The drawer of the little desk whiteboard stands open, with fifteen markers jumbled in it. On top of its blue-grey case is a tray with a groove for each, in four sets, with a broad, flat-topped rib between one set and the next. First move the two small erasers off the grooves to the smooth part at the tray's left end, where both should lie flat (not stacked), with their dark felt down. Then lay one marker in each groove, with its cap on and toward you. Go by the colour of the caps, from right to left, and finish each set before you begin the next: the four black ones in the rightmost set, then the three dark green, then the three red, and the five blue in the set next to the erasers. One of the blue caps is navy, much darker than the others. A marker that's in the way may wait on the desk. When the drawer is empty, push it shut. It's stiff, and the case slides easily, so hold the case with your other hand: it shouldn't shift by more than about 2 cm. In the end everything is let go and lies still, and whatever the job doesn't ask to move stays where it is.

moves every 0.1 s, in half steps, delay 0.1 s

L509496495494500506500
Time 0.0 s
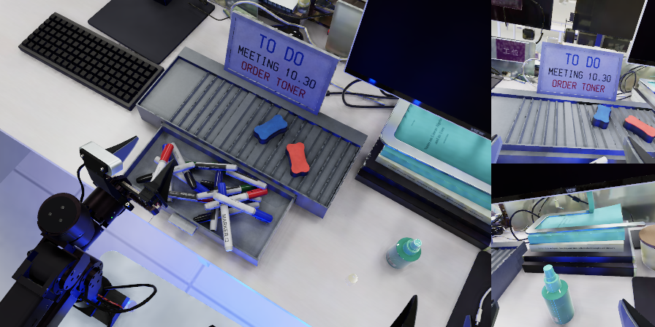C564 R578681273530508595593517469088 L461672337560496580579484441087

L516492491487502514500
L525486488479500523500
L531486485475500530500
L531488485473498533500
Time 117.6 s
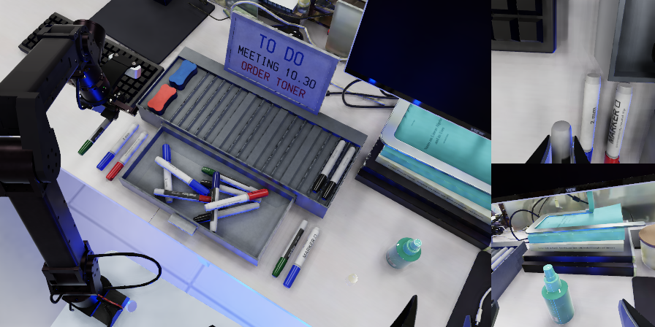C564 R578681273530508595593517469088 L427709375504600506586500449013

L502526515505504497490
L503528510
L505532509
L506526510
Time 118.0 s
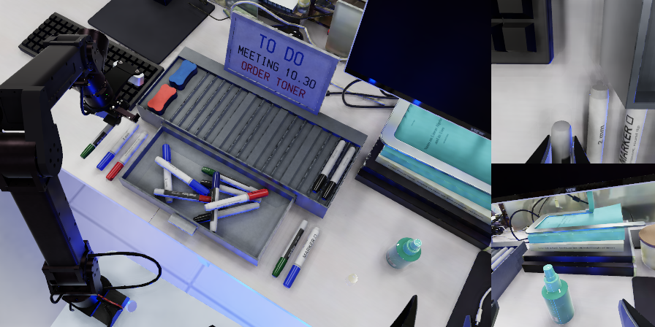C564 R578681273530508595593517469088 L427715376504600506585500448013

L504520511
L505512509
L505510509
L505512509
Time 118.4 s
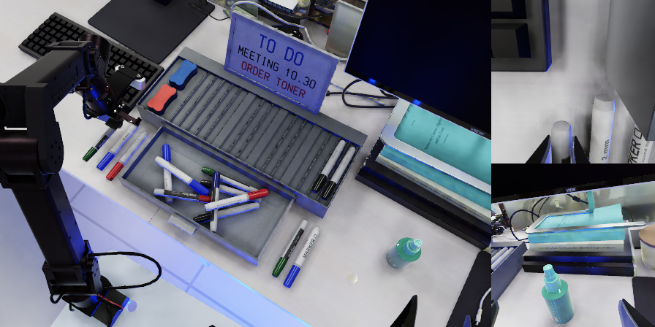C564 R578681273530508595593517469088 L426717376504600506585500448013

L507516508
L506518506
L507512508
L505506509503500498514
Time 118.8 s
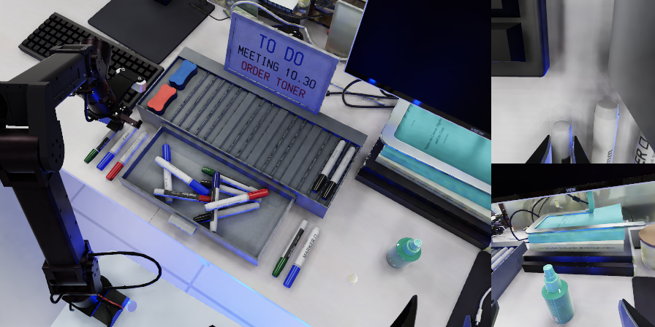C564 R578681273530508595593517469088 L426720376504600506585500448013

L505502509503500498506
L504500507
L504500507
L504502507
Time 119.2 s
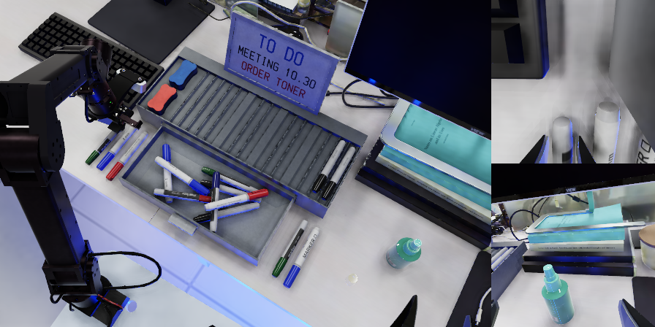C564 R578681273530508595593517469088 L426720377504600507585500448019

L504500507
L504500503
hold
hold
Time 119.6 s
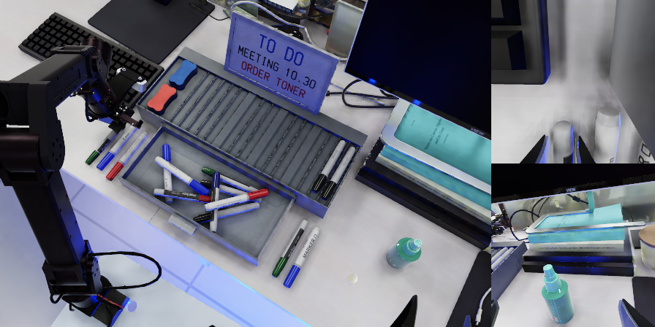C564 R578681273530508595593517469088 L427720377504600508585500448019

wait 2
L503472496502498499500
L503444494502496499500
L521442484502480499510
L537458475501464497510
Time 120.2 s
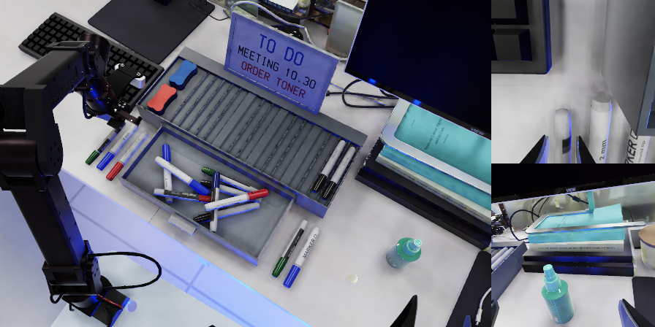C564 R578681273530508595593517469088 L428713377505599510587501451023

L543476467499454498506
L540480469502450499500
L539480472503450501500
L537478472503450501500
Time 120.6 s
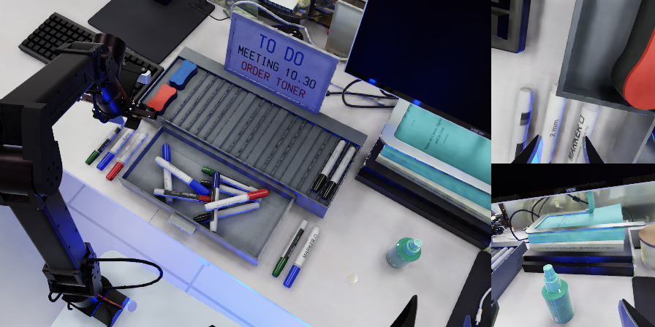C564 R578681273530508595593517469088 L437709371504599511597499476028

L537480472503450501500
L536482471503450501500
L536484471503450501500
L536484471503448501500
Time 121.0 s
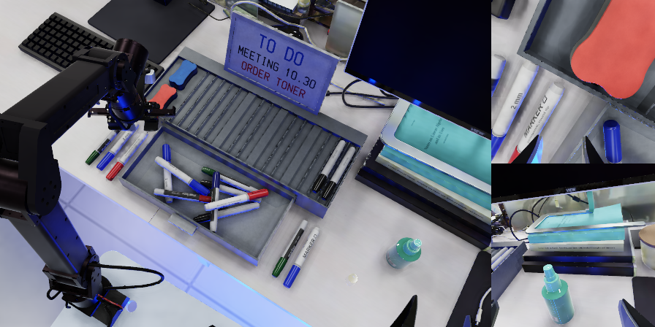C564 R578681273530508595593517469088 L446706365501599513600498504028

L536486471504448503500
L536488471504448503500
L535490472504448503500
L535490472502448503500
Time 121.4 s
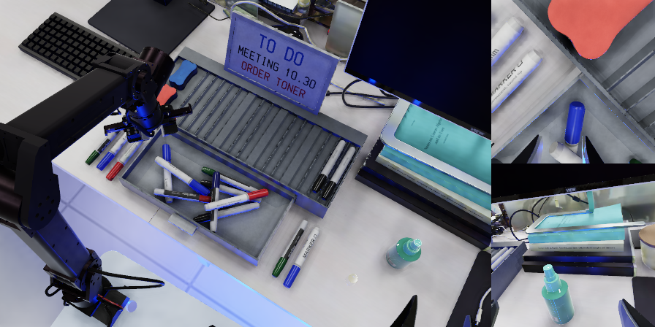C564 R578681273530508595593517469088 L455704360497599515595498532028

L535488472502450503500
L536486473505450504500
L533490473503448505500
L533490473503448505500
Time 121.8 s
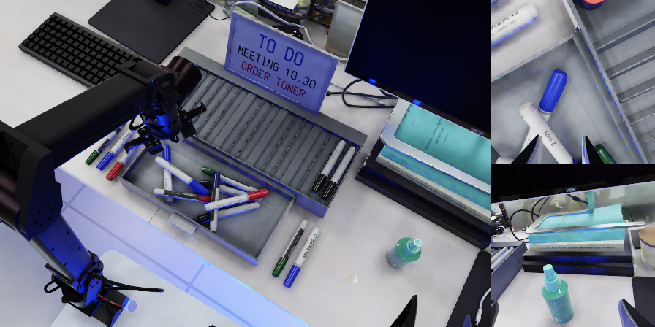C564 R578681273530508595593517469088 L464702354492599514582498558028

L533490473503448505500
L535490472503450505500
L533490473501450506500
L533490473502450508500
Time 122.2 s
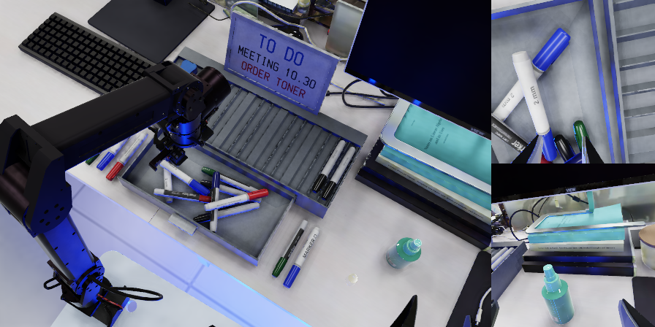C564 R578681273530508595593517469088 L472700349487599511562499579028

L533490473502448508500
L532490471502448508500
L530490472502450508500
L532492471502450508500
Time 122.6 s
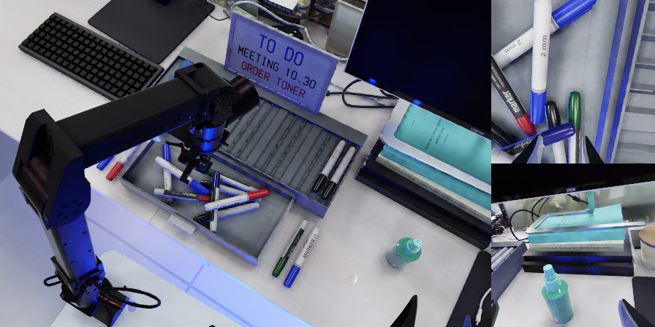C564 R578681273530508595593517469088 L480699344483598508539499592028

L532494471501450506500
L533496468501450506500
L534496467499450507500
L536498466499452507500
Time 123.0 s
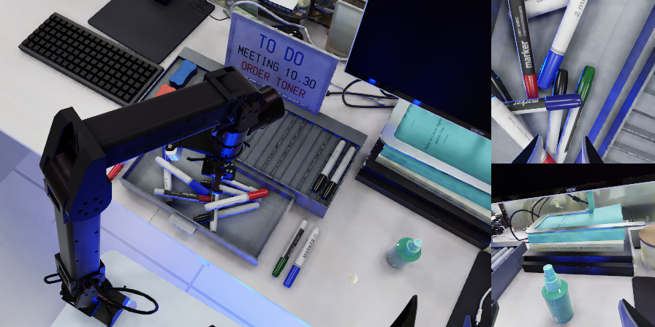C564 R578681273530508595593517469088 L489698339479598503508499600028

L531498469498454505500
L526498472498460505500
L518498479498466505500
L513498482498474505500
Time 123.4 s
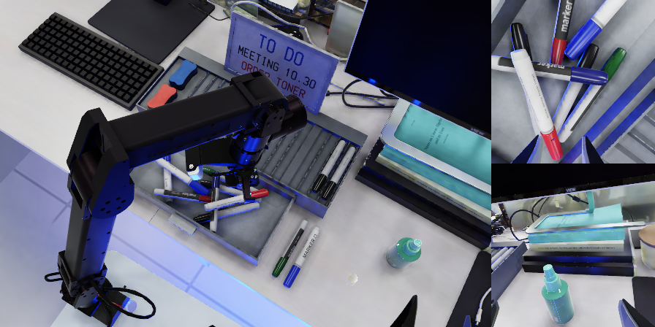C564 R578681273530508595593517469088 L496698334478597497484499599028

L510498485498478505500
L508498486498482505500
L504498486498484505500
L500498491498488505500
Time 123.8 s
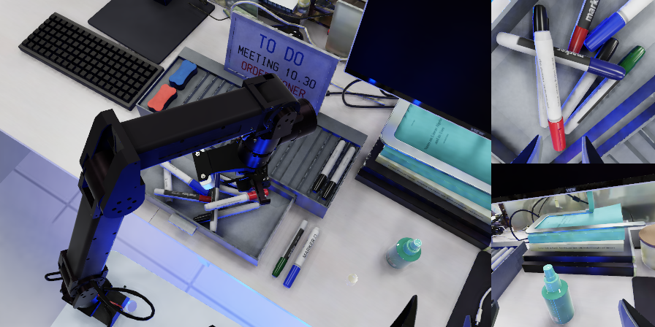C564 R578681273530508595593517469088 L499698332477597494472499596028

L501498490498490505500
L503498489498488505500
L505498488498488505500
L501498493498492505500
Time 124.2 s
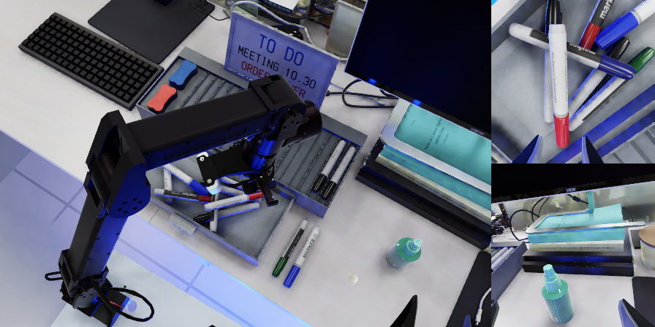C564 R578681273530508595593517469088 L500698331477597493467499594028

L495498496
L491498496
L491498496
L492498498
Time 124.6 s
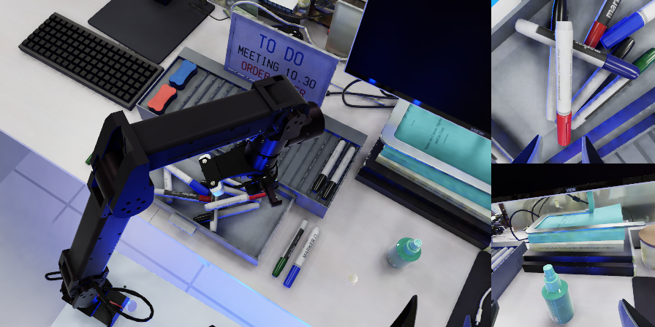C564 R578681273530508595593517469088 L501698330476597492465499593028

L495498498
hold
hold
hold
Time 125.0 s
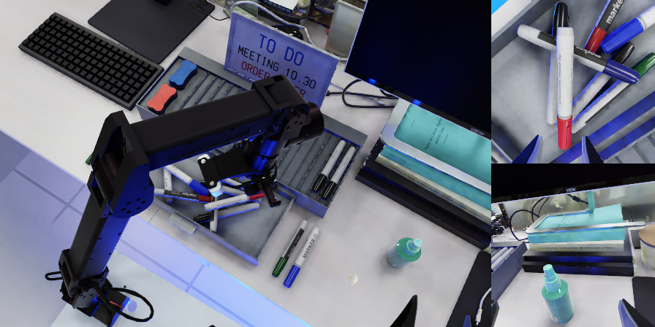C564 R578681273530508595593517469088 L500698330475596491464499593028

hold
L495522496500502500500
L489542492499506503500
L489552492500506500500
L492550498501506497500
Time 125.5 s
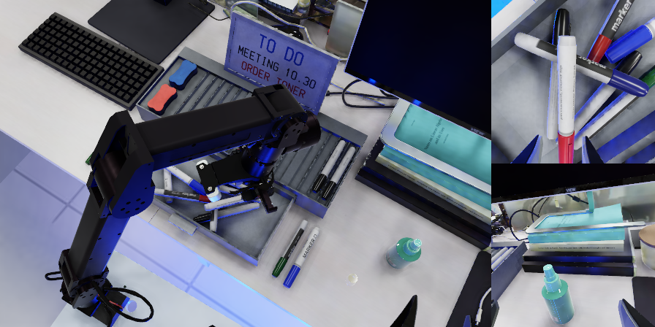C564 R578681273530508595593517469088 L498705328472596490465500594028

L496540500503504496500
L497532502
L497522504
L497518504
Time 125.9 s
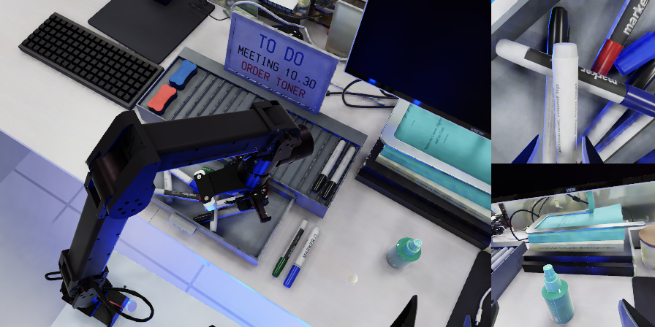C564 R578681273530508595593517469088 L496711327472596491467500594028

L500508504503502496478
L500502504501502497478
L502498503501502497488
L502498503501500497493
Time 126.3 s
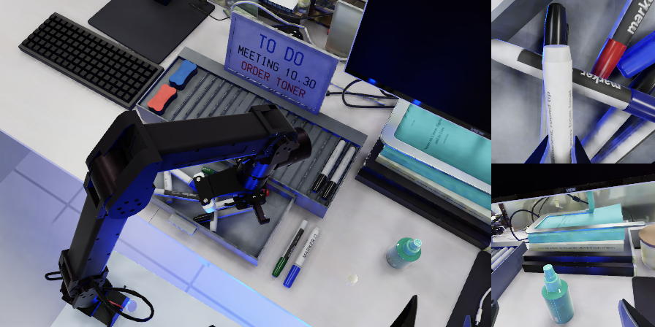C564 R578681273530508595593517469088 L496713328473596491467499594014

L502496503501500497493
L501498502502500499493
L499478503
L501458502
L492422502500506500490
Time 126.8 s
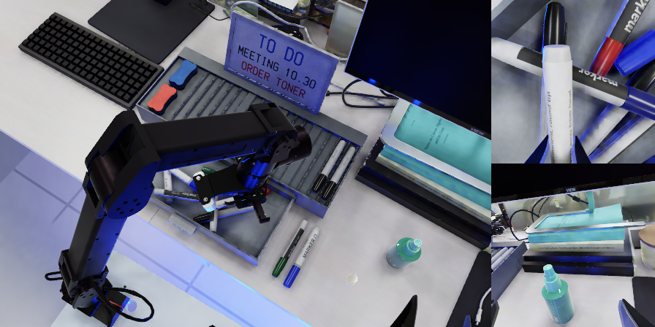C564 R578681273530508595593517469088 L497710328474596492467499594014

L481400503500512500490
L466406509499522503490
L456426515499530503490
L467464511499522503490
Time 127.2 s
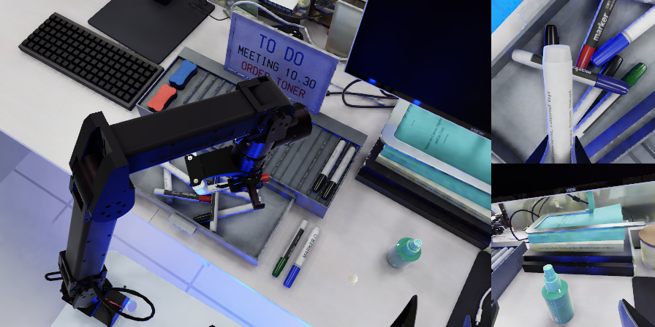C564 R578681273530508595593517469088 L494695330475597494475499597014

L487486505499512503490
hold
hold
hold
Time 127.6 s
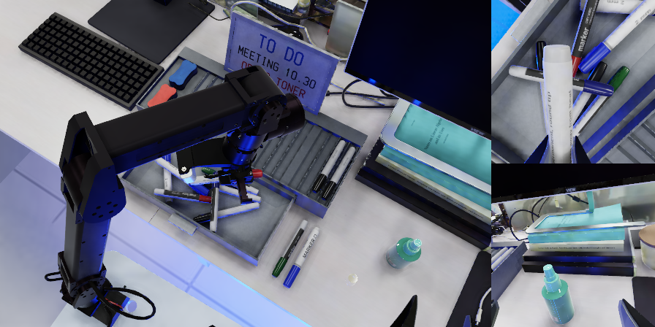C564 R578681273530508595593517469088 L491691331474597496482499598014

hold
hold
hold
hold
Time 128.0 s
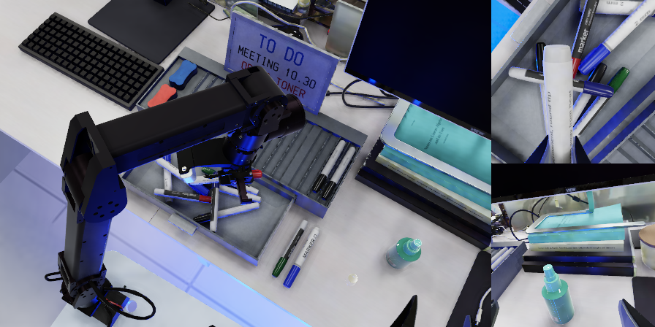C564 R578681273530508595593517469088 L491691331473596496482499598014

hold
L488502507502510499490
L477504513501520497490
L464504522503532496490
L456502529502540495490
L454504532502546495490
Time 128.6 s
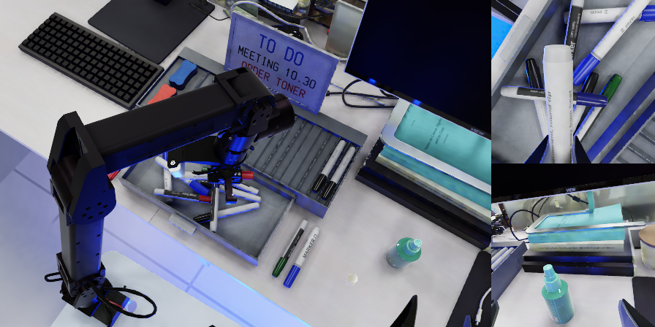C564 R578681273530508595593517469088 L484693333474596500499500600014

L455504534502548495490
L455506534502548495490
L454506532502548495490
L454504532503548496490
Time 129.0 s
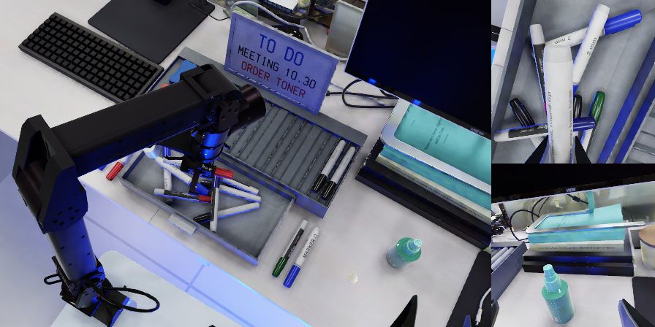C564 R578681273530508595593517469088 L475694339477597506527501596014

L455504534503548496490
L455506534503548496490
L455506534503548496490
L455504534501548497490
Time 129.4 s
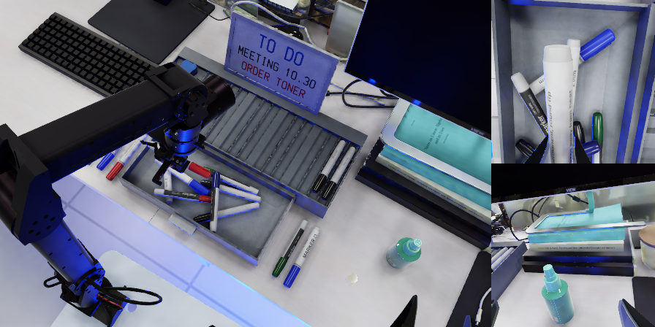C564 R578681273530508595593517469088 L465695344482598511553501585014

L455504534501550497490
L457506533500550496490
L457506533500550496490
L457504533500548496490
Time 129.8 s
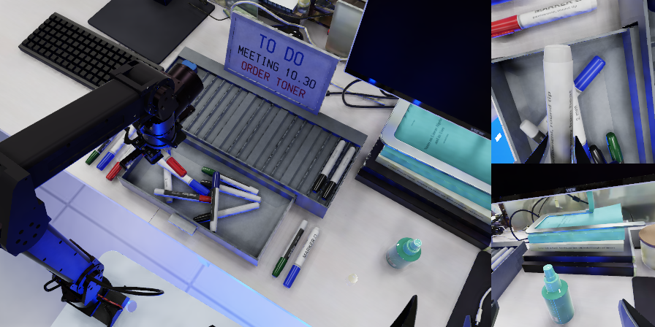C564 R578681273530508595593517469088 L456696349486598513575501566014

L457504533500548496490
L457504533500550496490
L458506532501550497490
L457504533501550497490
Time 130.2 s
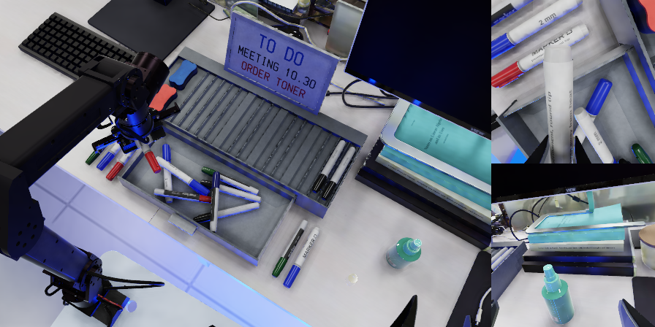C564 R578681273530508595593517469088 L446697354492599514590501543014

L457504533501550497490
L455504534501550497490
L458506535501550497490
L456504536501550497490
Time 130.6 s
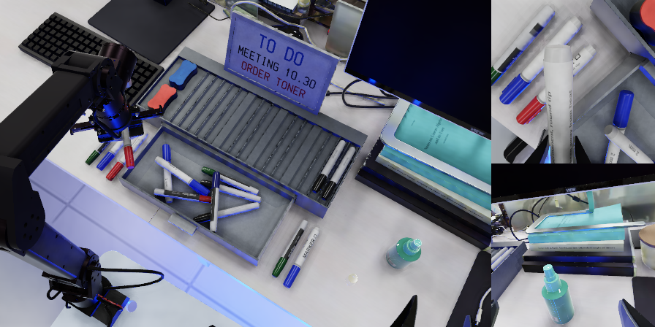C564 R578681273530508595593517469088 L437699358497599513599501516014

L456504536501550497490
L456504536502550499490
L456504536502550499490
L456504536502548499490
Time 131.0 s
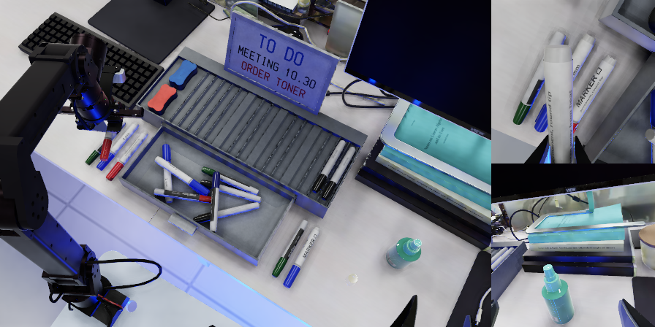C564 R578681273530508595593517469088 L427700364501599511599501487014

L455502534500548500490
L454506532500548500490
L454508532500550500490
L466534526501538497490
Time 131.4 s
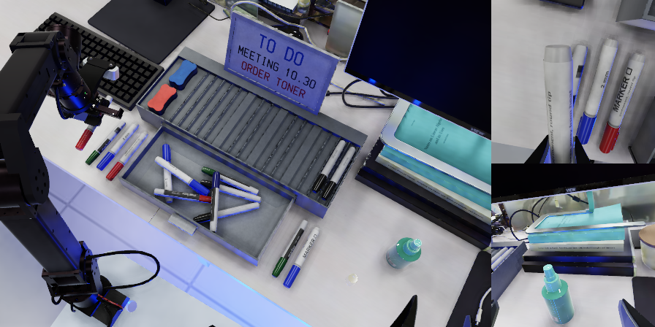C564 R578681273530508595593517469088 L418702369503600508591500459014

L480552518502526499490
L490556515503516498490
L495532516505510497490
L497526515506504499490
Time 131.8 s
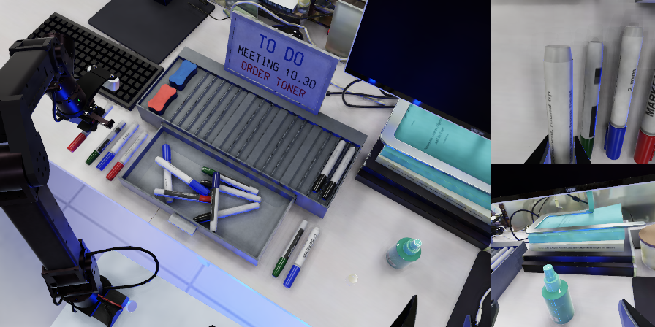C564 R578681273530508595593517469088 L415710370504600505586499449014

L501528511505500497490
L502530508
L503524510
L502520512505500497490
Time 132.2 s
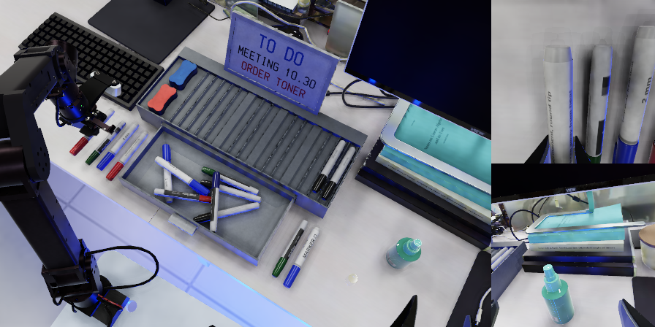C564 R578681273530508595593517469088 L415715370504600505585499448014

L503512510505500497490
L503510510
L503512510
L503514510
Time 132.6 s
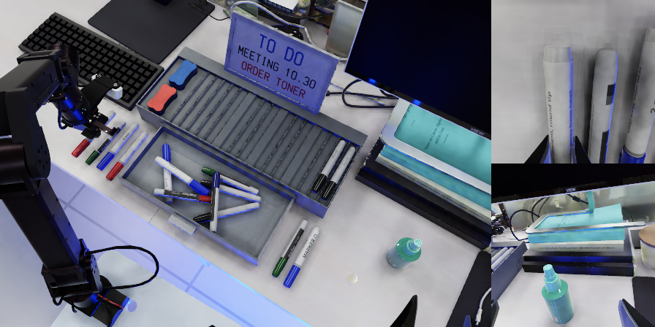C564 R578681273530508595593517469088 L415718371504600506585500448014

L504516507
L504510507
L503504510505500497514
L503500510505500497506
